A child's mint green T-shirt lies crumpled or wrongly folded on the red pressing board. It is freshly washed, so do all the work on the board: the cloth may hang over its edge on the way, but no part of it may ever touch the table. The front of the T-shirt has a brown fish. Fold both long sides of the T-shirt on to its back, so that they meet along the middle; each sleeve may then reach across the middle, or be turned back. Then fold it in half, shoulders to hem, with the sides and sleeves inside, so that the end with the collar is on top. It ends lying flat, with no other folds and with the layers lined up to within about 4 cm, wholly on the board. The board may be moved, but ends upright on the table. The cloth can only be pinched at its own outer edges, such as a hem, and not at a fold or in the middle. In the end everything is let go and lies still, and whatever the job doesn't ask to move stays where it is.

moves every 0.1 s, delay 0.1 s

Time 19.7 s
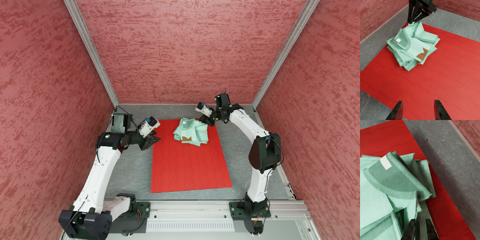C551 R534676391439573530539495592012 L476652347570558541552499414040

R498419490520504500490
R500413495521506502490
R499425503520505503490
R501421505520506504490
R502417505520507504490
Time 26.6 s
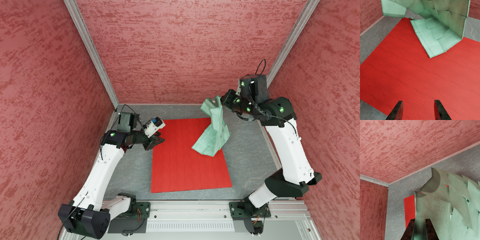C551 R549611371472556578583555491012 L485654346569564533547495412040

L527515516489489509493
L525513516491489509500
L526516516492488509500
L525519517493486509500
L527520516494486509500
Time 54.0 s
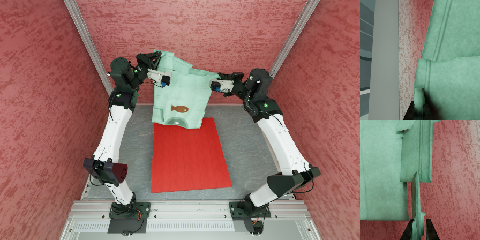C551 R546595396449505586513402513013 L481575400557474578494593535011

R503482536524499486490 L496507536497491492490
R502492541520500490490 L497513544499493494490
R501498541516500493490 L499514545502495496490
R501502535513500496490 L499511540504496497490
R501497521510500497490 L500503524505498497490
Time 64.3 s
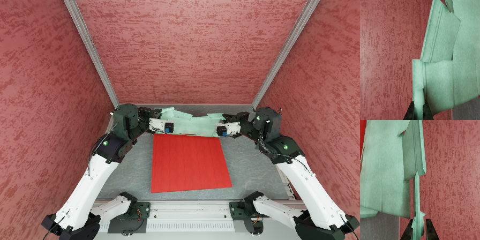C551 R551626354448536577499409542012 L482619354549531582500594465011

R495537484488500500490 L501531480488498500490
R496545479486500499490 L502539475486499500490
R496536486489500499490 L502531482489499501490
R496535485489500499490 L500530482490498500490
R496538484489500499490 L501532481490498500490
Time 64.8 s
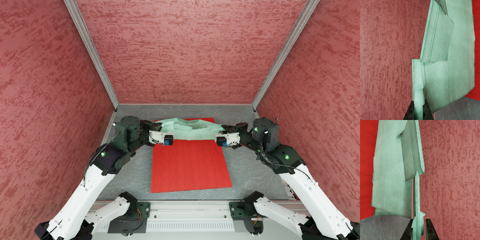C551 R551634347448542574499413549012 L482629346549539578501589454011

R496545479487500499490 L502540475488499501490
R496536484489500499490 L501529482490499501490
R497535485489500499490 L500528483491498501490
R496538484489500499490 L500532482491498500490
R496545478488500498490 L501540475489498501490
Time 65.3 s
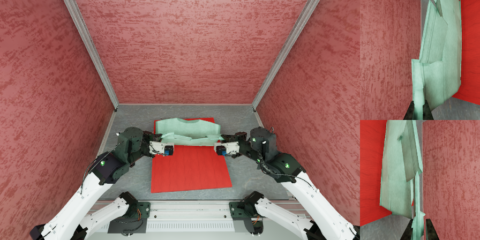C551 R551644339447548570499417556012 L482641337549547573501584445011

R496537483490500498490 L500529482491498501490
R498535484490501498490 L500527483492497501490
R498537484489501498490 L499531482491497501490
R497545478487500498490 L500540476489498502490
R498536483489500498490 L498529483491497501490
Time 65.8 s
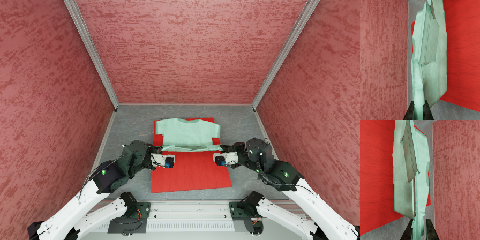C551 R550655331446554565499422563012 L483653327551555567500577437011

R499536483489501498490 L498528483491496501490
R499536481488501498490 L498530480490496501490
R497543476486501497490 L500538474488498502490
R499536483488501496490 L498530482491497502490
R500536483487502496490 L496529483490496502490
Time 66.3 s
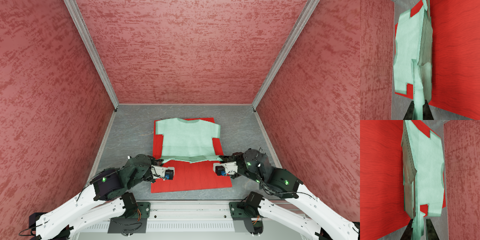C551 R550664322445559559498428570012 L483663317552561560500570428011

R501537481487502497490 L497530480490496502490
R500541476485501497490 L498534475488497502490
R501535480487501496490 L497528481490496502490
R502531483488502496490 L495524487492495502490
R501529484489502496490 L495520489493495502490
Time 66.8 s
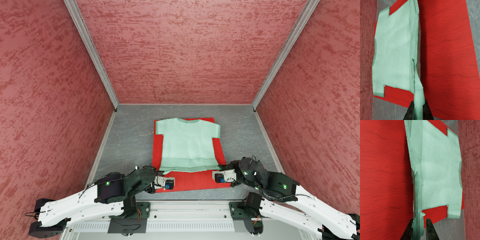C551 R550672316445565553499436577012 L483673309552568552501561421011

R501530484490501496490 L496520487494497502490
R502528486490501496490 L497518489494497503490
R502525489491501496490 L497515492495497503490
R502522490492501496490 L496513494496497503490
R501521490493500496490 L497512494497498503490
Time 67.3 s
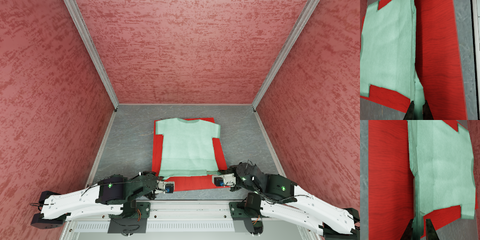C551 R550677312446569549500442582012 L483678305551571548502554416011

R501521490493500496490 L497512494498498503490
R501521490494500496490 L497511495498498503490
R501521490494500495490 L497511495498498503490
R502519492494500495490 L496508498499498503490
R502516495495500495490 L497506499500499503490
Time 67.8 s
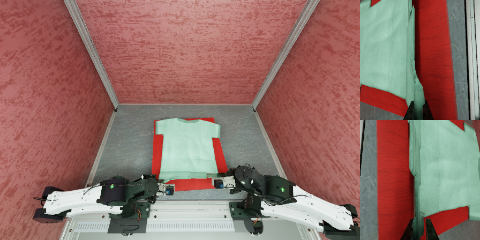C551 R550679310445570546500445584012 L483681302551573545503551414011

R502515496496500495490 L497504500501499503490
R501515495496499495490 L497504501501499504490
R502515496496499495490 L497504501501500504490
R502515496496499495490 L497504501501500504490
R501513496497499496490 L497504501501500504490
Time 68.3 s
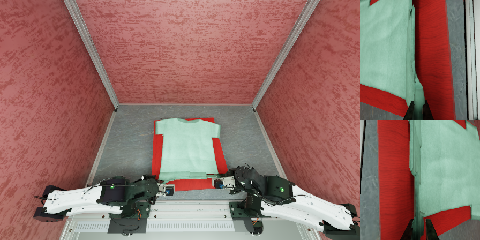C551 R550681309447571546500446584012 L483681302551573545503551414011

R500509497498499497490 L498503501501500503490
R500505498 L499502500
R500502499
hold
hold
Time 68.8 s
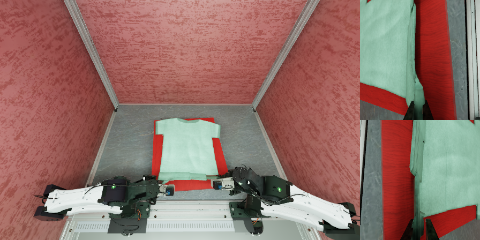C551 R551683309449573544498447585012 L483682302549574546502552414011

hold
R500500500500500500514 L500500500500500500514
L500500500500500500505
hold
R499499500500500500491
R499499500500500500491
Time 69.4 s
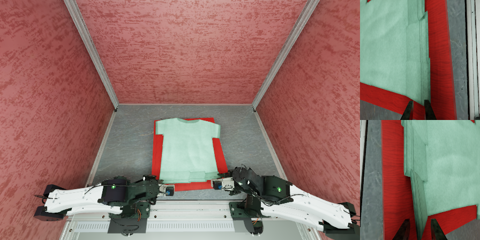C551 R551683309449574544498447585021 L483682302549574546502552414016

R499499500500500500495
hold
hold
hold
R500498500500500500515 L500500500500500500516
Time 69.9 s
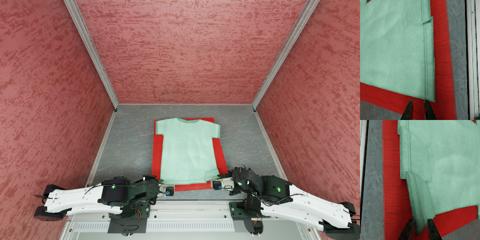C551 R551683309449574544498448585016 L483682302549574546502552414016

R500499500500500500515 L500500500500500500516
R500498500500500501509 L500500500500500500508
R500498500
R500498500
R500498500
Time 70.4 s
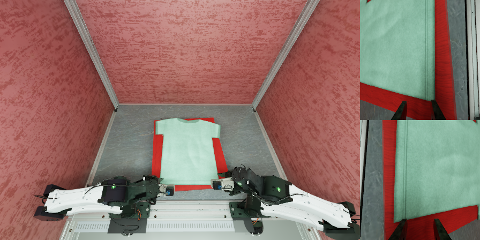C551 R551683309449574544498448585031 L483682302549574546502552414031

hold
R500498500
hold
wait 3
R502495496492500500500 L497496496492500500500
R505490492484500499500 L494492491485500500500
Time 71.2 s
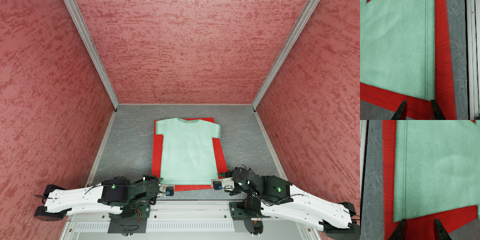C551 R551683308448574543498449586031 L482682302548575545502551414031

R507485490479501500500 L493486489479499499500
R506486486476499499500 L495480486478501497500
R506490488477500500500 L495480489481499496500
R506490491478503501500 L496481492485497496500
R505489498480508502500 L497480499490493495500
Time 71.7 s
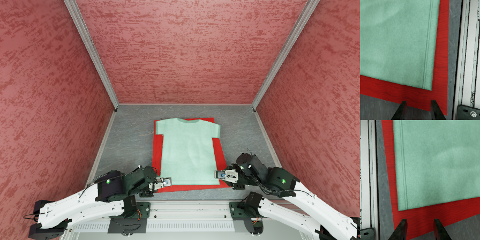C551 R554675310451582529510472595031 L479677302545583534513532406031

R504486502482511503500 L497478506494488495500
R502485507483514504500 L497477512496484494500
R502485509483516505500 L497476515497481494500
R499489515483516505500 L497479520498479493500
R496493519482516505500 L497482524499478493500
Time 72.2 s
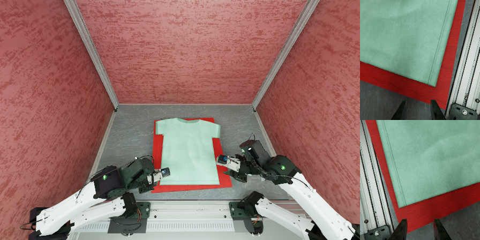C551 R556668316452584525531490595031 L478670307542583538532525409031

R489500526482513505495 L498490529500478492500
R484505530483511506495 L502493533502479490500
R484505525486508506500 L505494529503483490500
R481505528488507507500 L507498529504484490500
R479502532490507508500 L508501531504484491500
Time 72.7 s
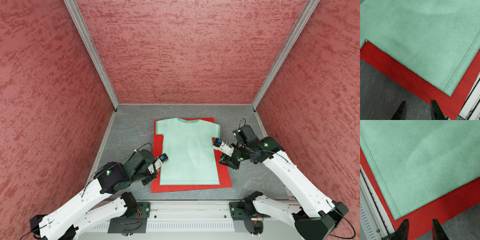C551 R552671327453587514546511588027 L476670317535581547555522420031

R479503533490506508500 L508501531504484491500
R479506535489506507492 L508500534505483490500
R479506536489507507492 L508499535505482490500
R480505534489507507500 L506499534505483490500
R480506535489507507495 L506498535506483490500
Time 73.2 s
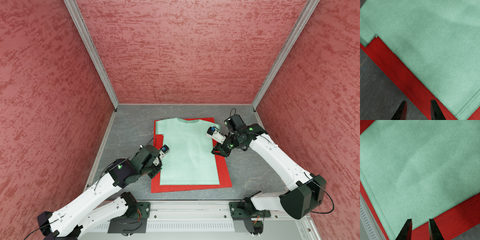C551 R544674342449586507554526580020 L478675328528579554572520433031

R480507535488507507500 L506498536506482489500
R481507532488507507500 L506498535506483490500
R480508533487507507500 L506499536506482490500
R480509533486507507500 L505499537506481490500
R481508531487507507500 L504498535506482490500
